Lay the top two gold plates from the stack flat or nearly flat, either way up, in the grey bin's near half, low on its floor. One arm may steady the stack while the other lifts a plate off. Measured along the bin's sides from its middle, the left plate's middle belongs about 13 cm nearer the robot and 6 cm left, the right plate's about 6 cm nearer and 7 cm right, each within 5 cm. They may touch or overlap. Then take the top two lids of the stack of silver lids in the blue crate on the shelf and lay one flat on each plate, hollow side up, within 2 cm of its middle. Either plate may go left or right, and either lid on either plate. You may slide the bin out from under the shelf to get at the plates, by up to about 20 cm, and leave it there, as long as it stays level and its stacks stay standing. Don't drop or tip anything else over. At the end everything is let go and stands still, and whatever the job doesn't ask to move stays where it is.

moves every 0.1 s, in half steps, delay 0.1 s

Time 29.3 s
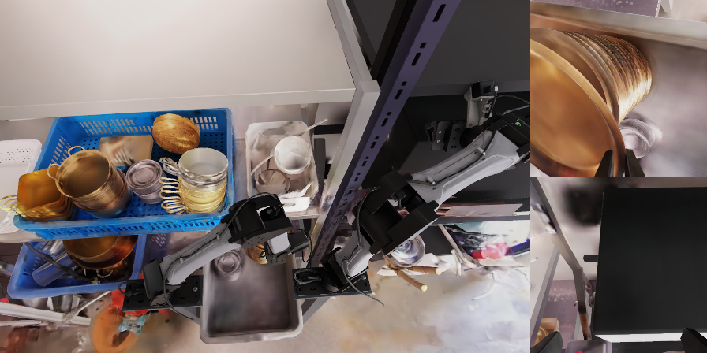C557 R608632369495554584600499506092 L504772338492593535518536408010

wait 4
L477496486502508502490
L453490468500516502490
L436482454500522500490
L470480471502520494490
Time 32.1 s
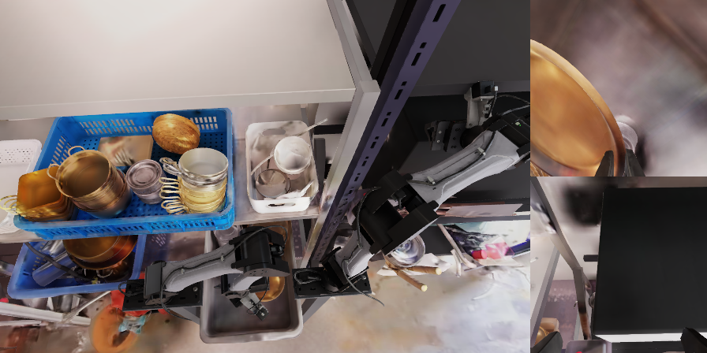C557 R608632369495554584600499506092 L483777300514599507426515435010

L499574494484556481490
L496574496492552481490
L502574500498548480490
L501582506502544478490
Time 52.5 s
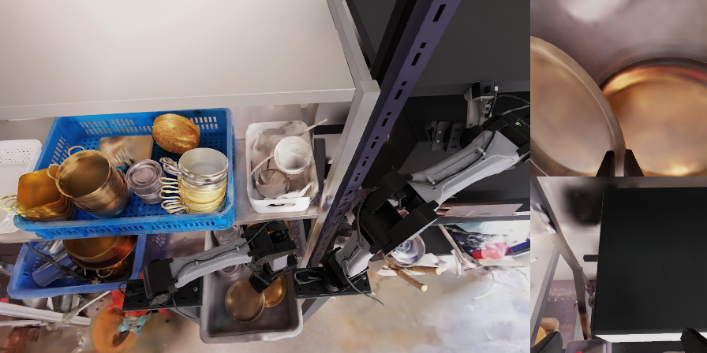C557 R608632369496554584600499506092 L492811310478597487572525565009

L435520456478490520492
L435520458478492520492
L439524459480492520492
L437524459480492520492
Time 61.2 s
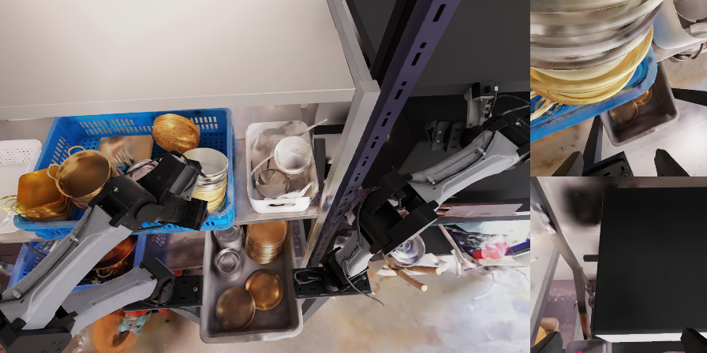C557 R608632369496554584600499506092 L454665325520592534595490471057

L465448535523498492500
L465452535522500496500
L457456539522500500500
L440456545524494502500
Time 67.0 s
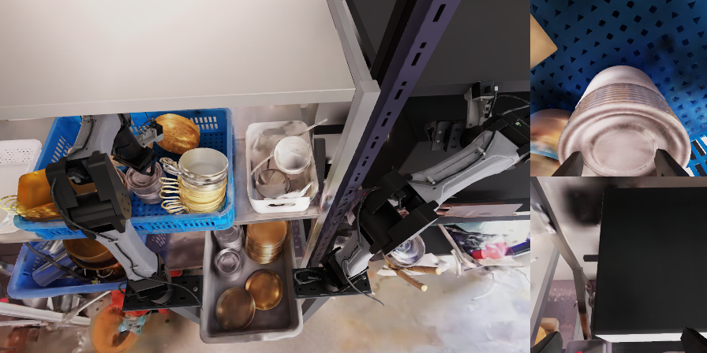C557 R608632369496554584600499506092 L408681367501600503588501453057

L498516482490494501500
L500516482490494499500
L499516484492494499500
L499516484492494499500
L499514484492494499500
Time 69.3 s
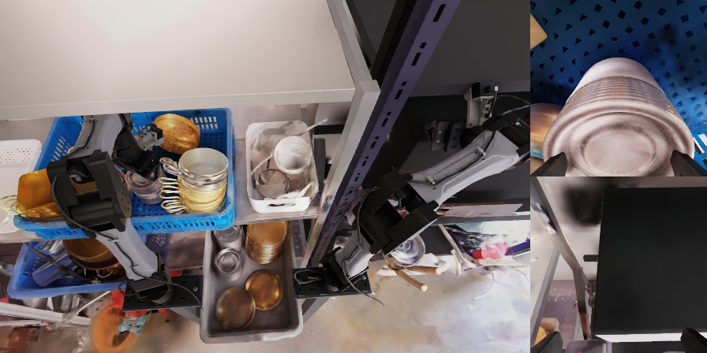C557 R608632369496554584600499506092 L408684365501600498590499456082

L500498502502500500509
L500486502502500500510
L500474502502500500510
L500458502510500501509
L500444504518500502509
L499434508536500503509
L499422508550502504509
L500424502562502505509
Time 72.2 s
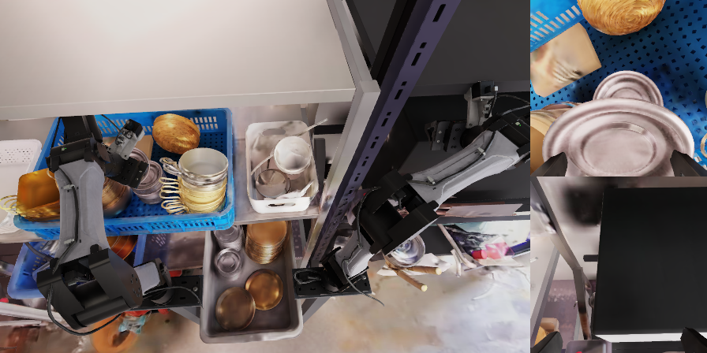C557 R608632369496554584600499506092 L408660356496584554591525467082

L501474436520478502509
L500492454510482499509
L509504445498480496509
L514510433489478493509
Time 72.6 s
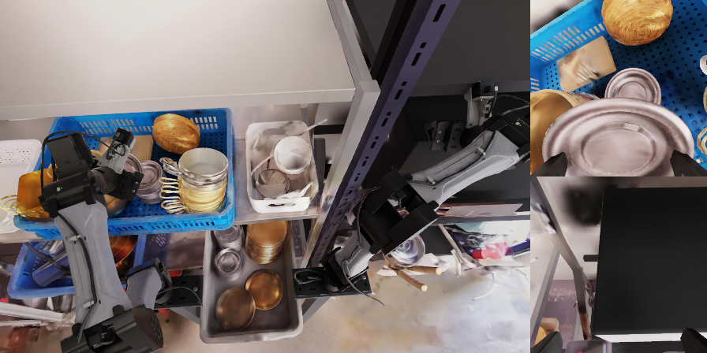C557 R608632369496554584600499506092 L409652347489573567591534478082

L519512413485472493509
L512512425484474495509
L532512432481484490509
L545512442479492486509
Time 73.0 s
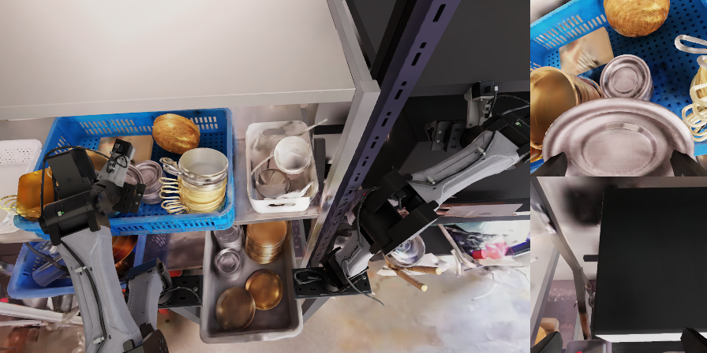C557 R608632369496554584600499506092 L413650337486574566593532484082

L561510441477498484509
L544506450481494488509
L548512454479496484509
L552518458477498482509
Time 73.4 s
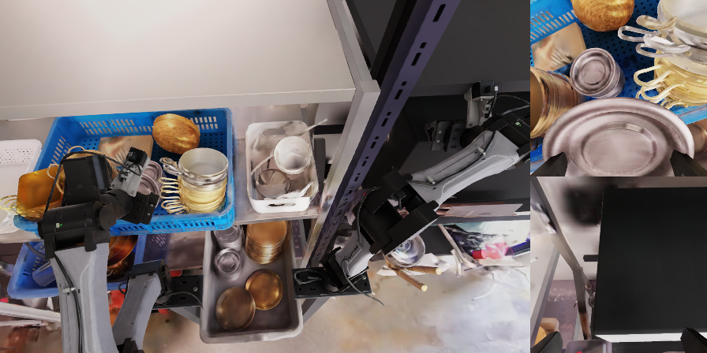C557 R608632369496554584600499506092 L424650330496578562594524475082

L559520461478502480509
L563522461476504480509
L561524461474502480509
L551522466475500484509
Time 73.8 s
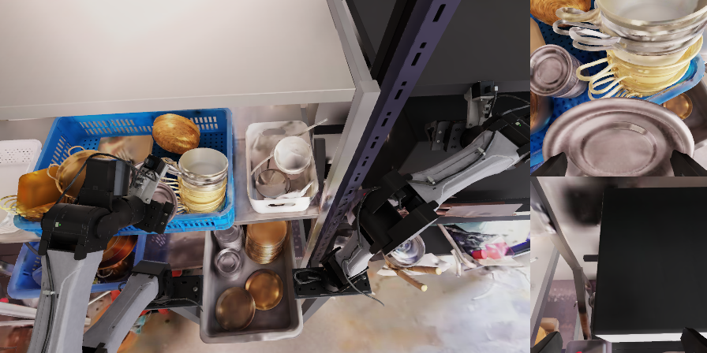C557 R608632369496554584600499506092 L437653325512584554592511462082

L551530468471500488509
L553538470467502491509
L552542474464504495509
L552554474462502501509
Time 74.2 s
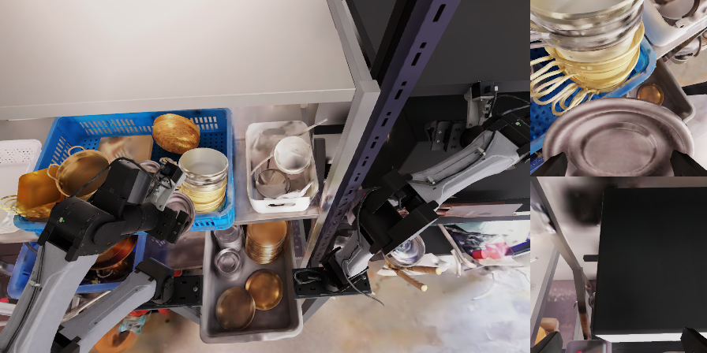C557 R608632369496554584600499506092 L447654319526586543587498451082

L554564472461502505509
L563570469459506507509
L564572477465502509509
L568572484471502508509
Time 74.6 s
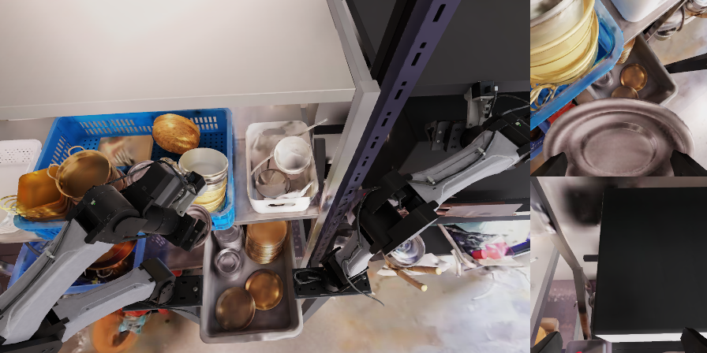C557 R608632369496554584600499506092 L456662314528593525583490445082

L569574486475502508509
L553558492481498506509
L551562494487496507509
L551570492489498507509
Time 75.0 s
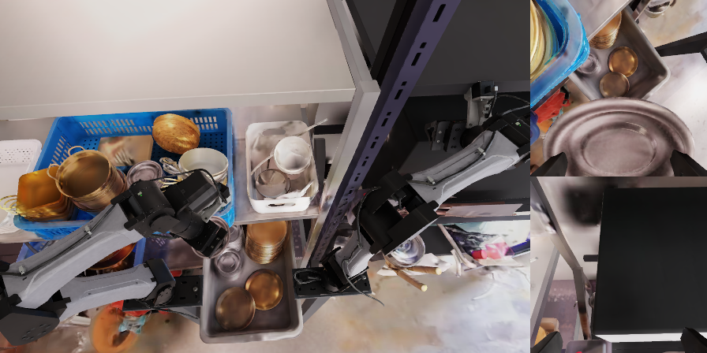C557 R608632369496554584600499506092 L466671312525596512580486442082

L555582489489500509509
L543568494493498509509
L543570496495496508509
L541576495499496506509
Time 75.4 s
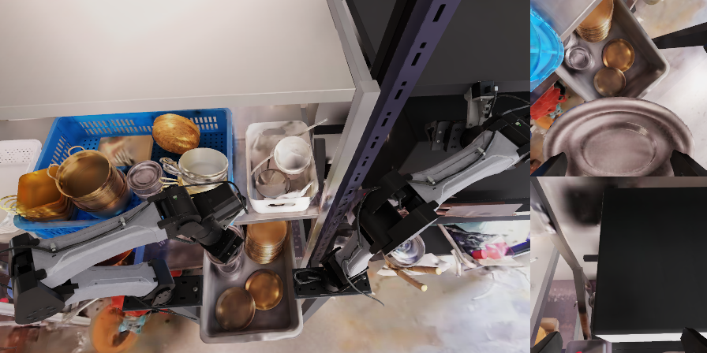C557 R608632369496554584600499506092 L473681310522597506578486440082

L541590493499498508509
L532576497501496510509
L530576499503496508509
L528580498507496507509
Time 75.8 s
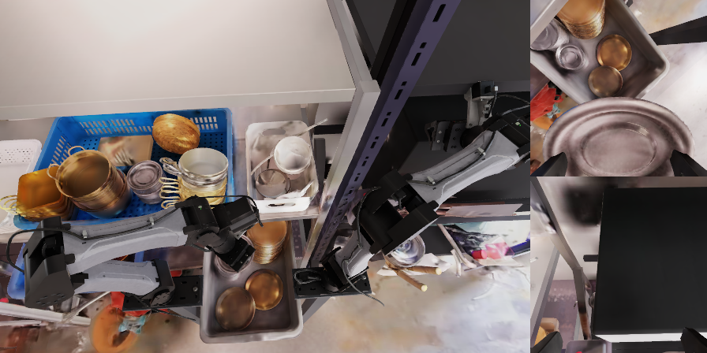C557 R608632369496554584600499506092 L479691308520598503577486438082

L524598496509496509509
L516582499509494509509
L516580503511494507509
L516582503514494505509
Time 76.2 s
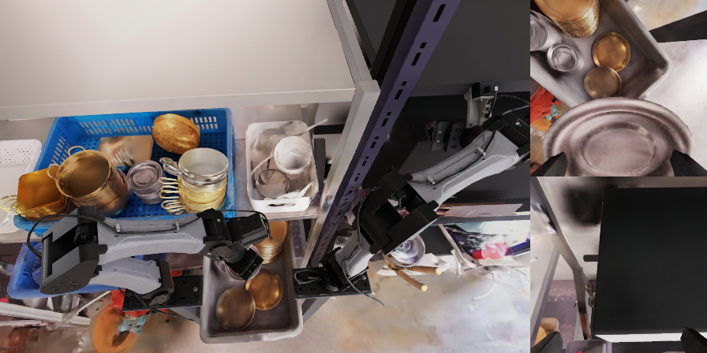C557 R608632369496554584600499506092 L484703305518598503576487436082

L512600497515496507509
L504584498513496509509
L506580501516496505509
L508582501518494504509
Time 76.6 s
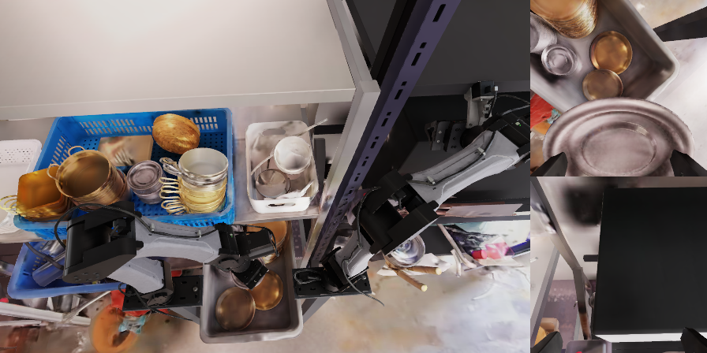C557 R608632369496554584600499506092 L486715303517599504575490434082

L501598494518496505509
L494584498515494507509
L498580500516494503509
L502580498518496502509
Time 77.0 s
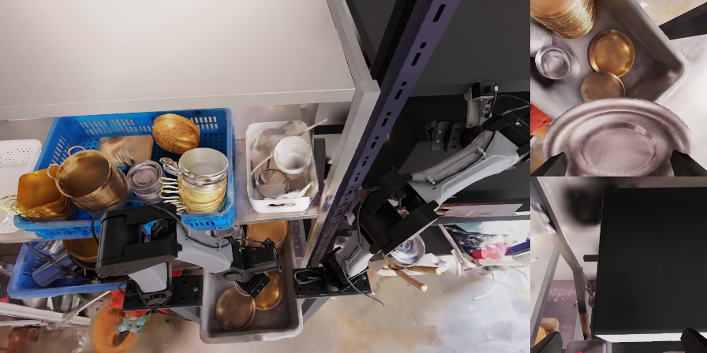C557 R608632369496554584600499506092 L488727300515599507574493433082

L495594492518498505509
L486578495516496505509
L488576497516496503509
L488580495518496504509
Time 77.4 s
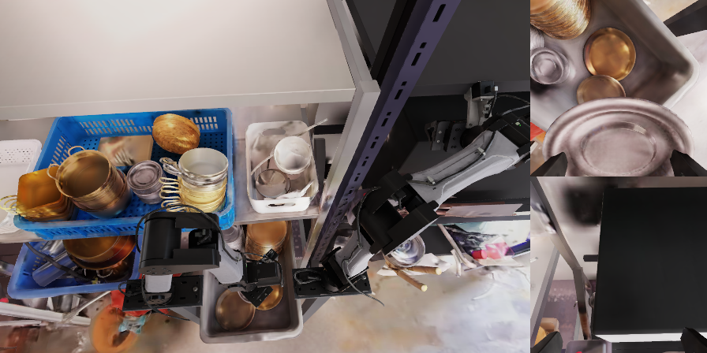C557 R608632369496554584600499506092 L490739297515598510572496431082

L483594491518498505509
L480576494516498505509
L488570497516498501509
L492572495516498497509
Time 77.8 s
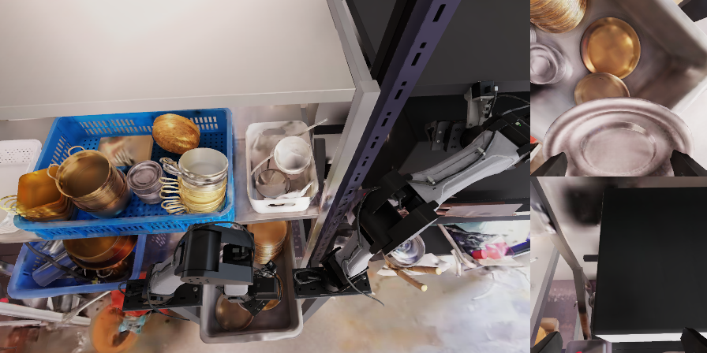C557 R608632369496554584600499506092 L488751293512599512570500428082

L483588491518500502509
L474572496518498504509
L468568497518498502509
L464570499518498500509
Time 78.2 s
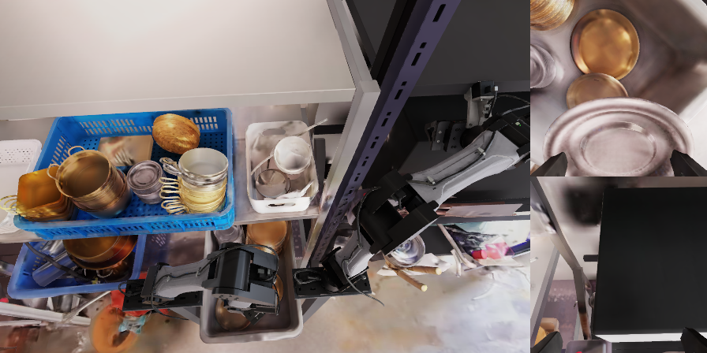C557 R608632369496554584600499506092 L487763289513598513567501426082

L452584496518500502509
L452568502516500503509
L451564506516500499509
L451564510516500495509
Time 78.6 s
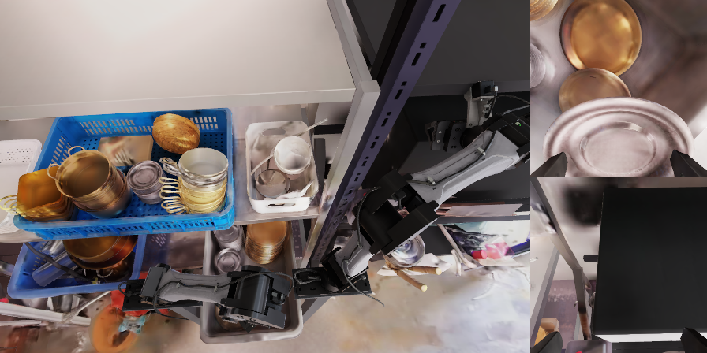C557 R608632369496554584600499506092 L483774285514598515564503423082

L437578509516504497509
L439562513514502499509
L442560523512502497509
L449562530509502491509
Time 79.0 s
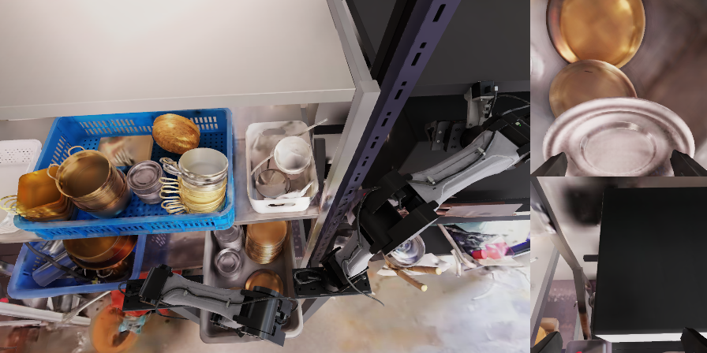C557 R608632369496554584600499506092 L478785283516598515560502420082

L441576533507506491509
L443558531508506495509
L461558537500508496509
L483562541492508495509
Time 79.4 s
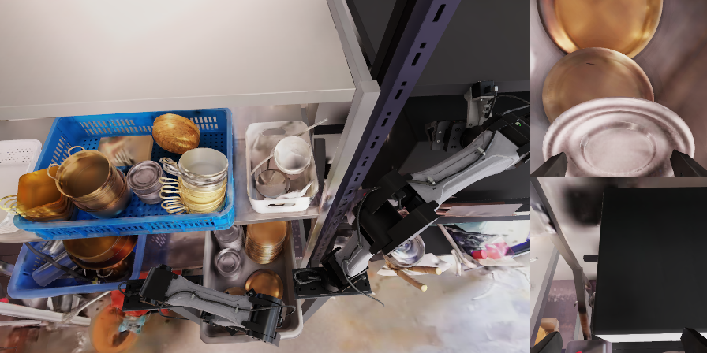C557 R608632369496554584600499506092 L471796285520597513558499419082

L480572544488508497509
L461560533490514505509
L455554510495518514509
L458548496496518520509
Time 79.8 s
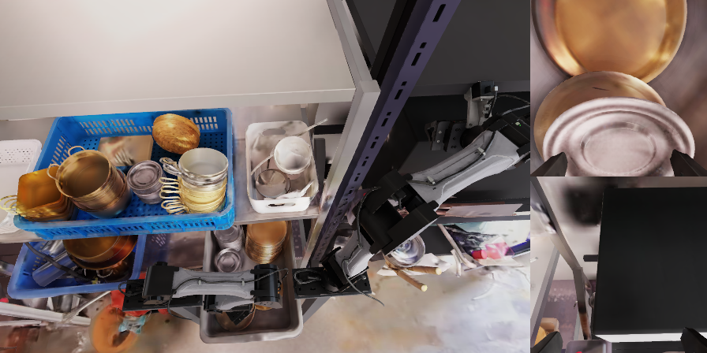C557 R608632369496554584600499506092 L474805293526596509561491421082

L454548492498514526509
L434546494499508532509
L418540495501506536509
L410536494501504536509
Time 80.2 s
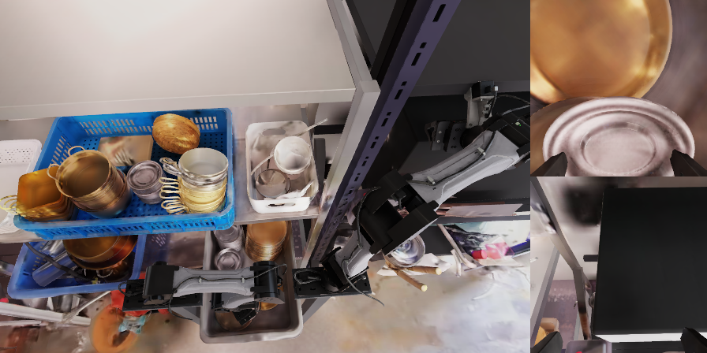C557 R608632369496554584600499506092 L480810292527596505555489418082

L408536496501502534509
L412536497501502534509
L414536497501502534509
L414534497501502534509
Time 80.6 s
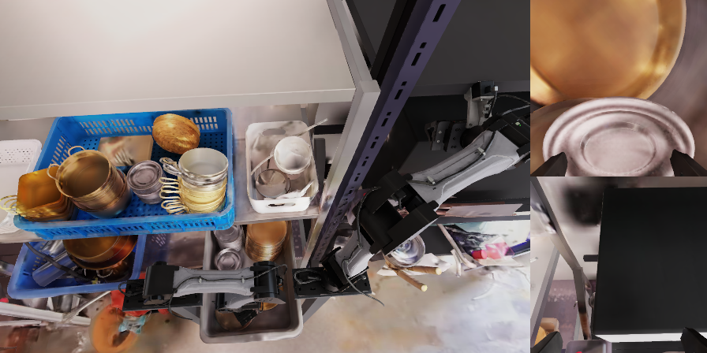C557 R608632369496554584600499506092 L480813292523597505556491417082

L412528499501502530509
L410522498502502528509
L408518496502502528509
L414516497502502526509
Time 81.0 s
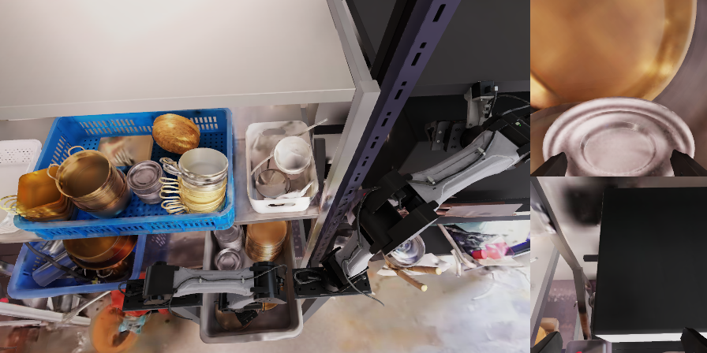C557 R608632369496554584600499506092 L479815292519598505556493417082

L418516497502502524509
L420514499502500522509
L430512500502500520509
L452506500503500514509
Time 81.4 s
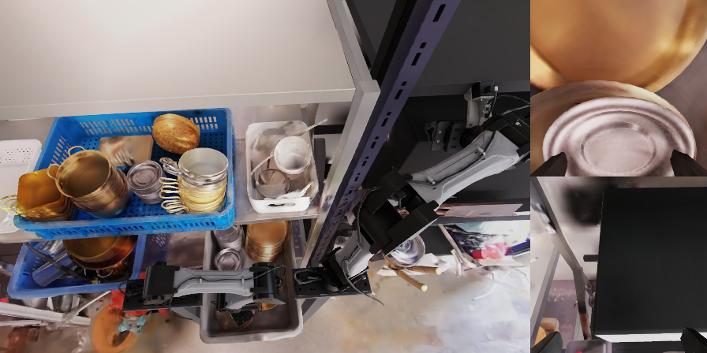C557 R608632369496554584600499506092 L473817292514599504556496417082

L476500500501500508509
L490498503502500504509
L494498501502500502509
L496498502502500500509
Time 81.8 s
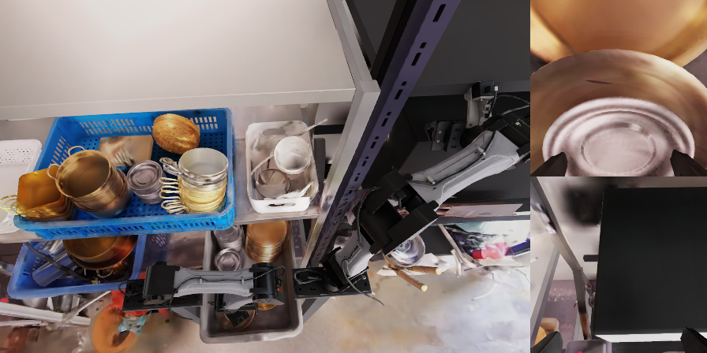C557 R608632369496554584600499506092 L469817292509600504556498417082

L500498502502500500509
L502498502502500500509
L504498504502500498509
L504498504502500498509
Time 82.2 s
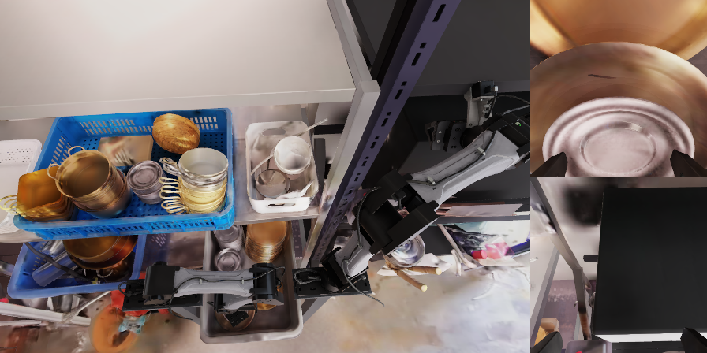C557 R608632369496554584600499506092 L468817291508600504556499417082

L504498502502500498509
L506500502502500498509
L506500502500500498509
L506500501500500498509
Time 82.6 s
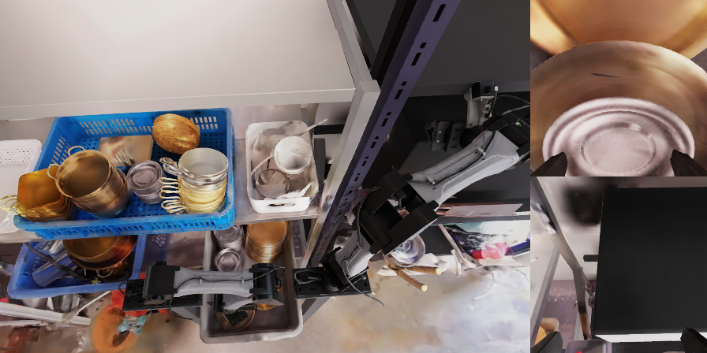C557 R608632369496554584600499506092 L468817292508600505556500417082

L506500501500500498509
L506500501500500498496
L506500501
L506500501
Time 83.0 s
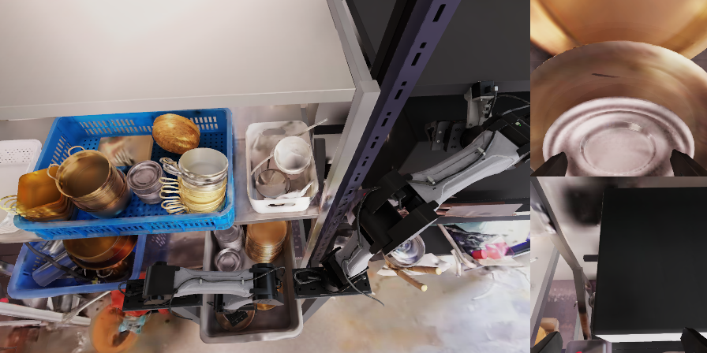C557 R608632369496554584600499506092 L468817292508600505556500417080

L506500501
L506500501
L506500501
L500500500
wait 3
L504492500500500498467
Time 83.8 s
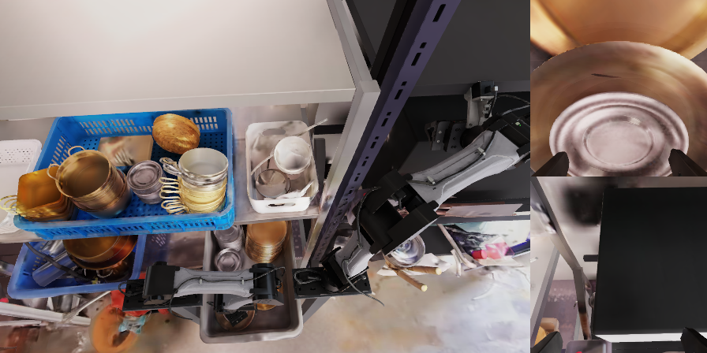C557 R608632369496554584600499506092 L468817292508600505556500417079

L510482501501500494467
L512468501501500488483
L520456502502500482500
L527440540500492476511
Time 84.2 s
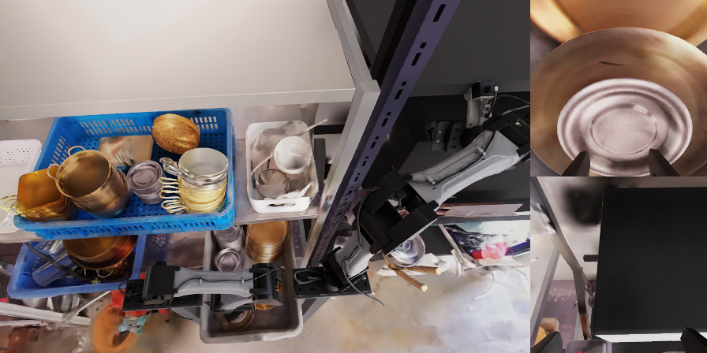C557 R608632369496554584600499506092 L465815292508600505556500417047

L536428577497484470511
L561404587496482474506
L584386573494492479500
L611372545495508486500
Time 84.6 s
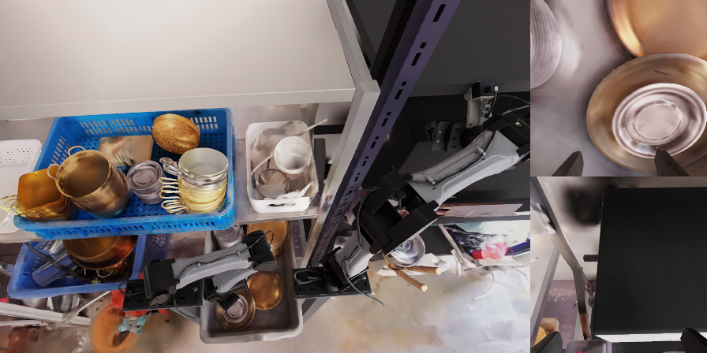C557 R608632369496554584600499506092 L463804303512599508568498427057

L610372531493508491500
L581374515490502503500
L548380500487498511500
L531380489485496515500
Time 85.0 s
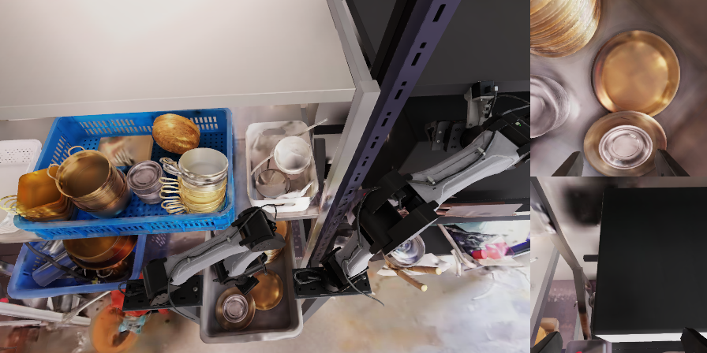C557 R608632369496554584600499506092 L484782312522597511566494425057

L527378484485492515500
L526374482487490513500
L522370482487488509500
L512368479489486509500
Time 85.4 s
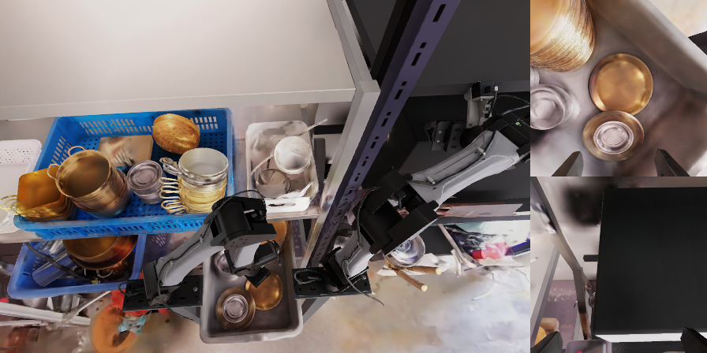C557 R608632369496554584600499506092 L493760314522597511567493426057

L504368478489484509500
L500366480489484507500
L497364484492482505500
L497360490494482501500
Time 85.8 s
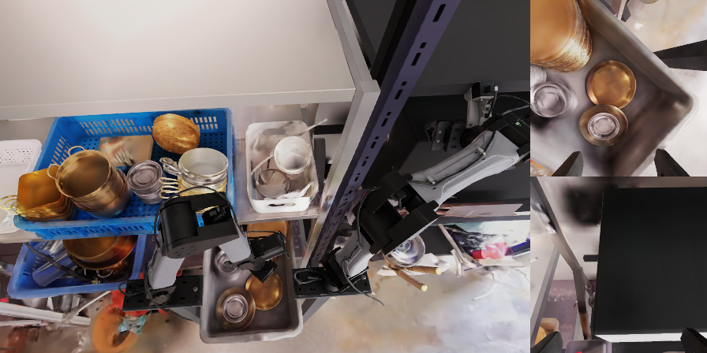C557 R608632369496554584600499506092 L497738312523597511570491429057

L501354494498482498500
L492352499500482498500
L486350505500480498500
L471352512500480498500
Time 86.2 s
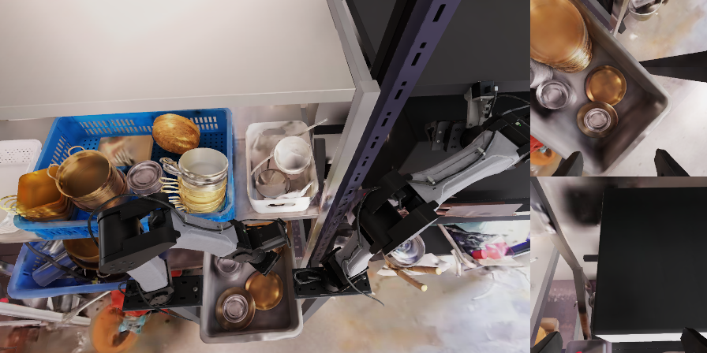C557 R608632369496554584600499506092 L499716313528595513574488434057

L460354517502478496500
L442358521502476496500
L429360530502472496500
L415368535502470496500
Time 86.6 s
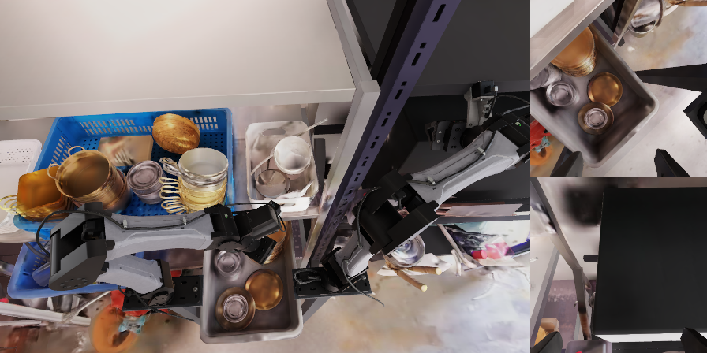C557 R608632369496554584600499506092 L495694315532593518579485440057

L405374536502470496500
L391388535502468496500
L383394532504468498500
L390414523504474498500
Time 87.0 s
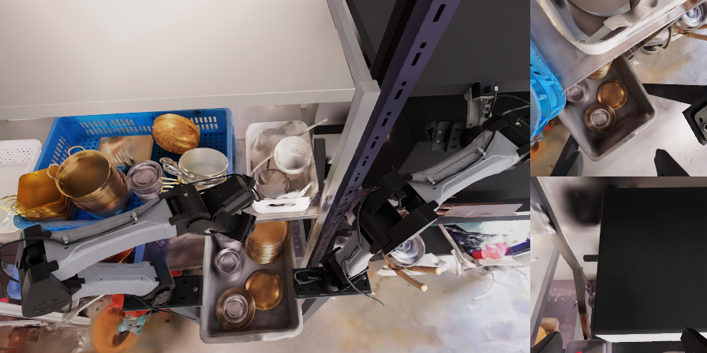C557 R608632369496554584600499506092 L482676323532591527588483456057

L401428514504480500500
L409442508504482500500
L438454501502490498500
L440456499504490496500
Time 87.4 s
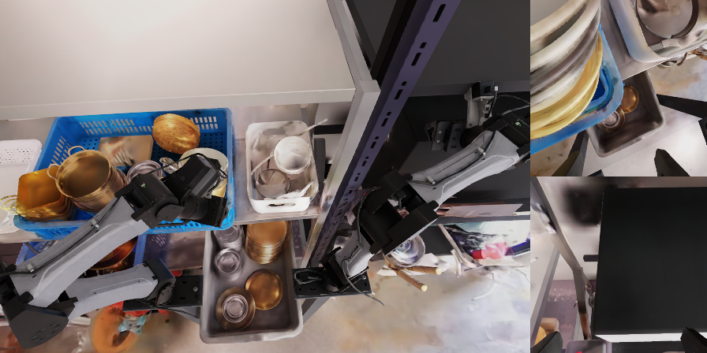C557 R608632369496554584600499506092 L466667328525590534594485471057

L438456501506488497500
L425450504508482495500
L446454499508488495500
L446458497508488495500
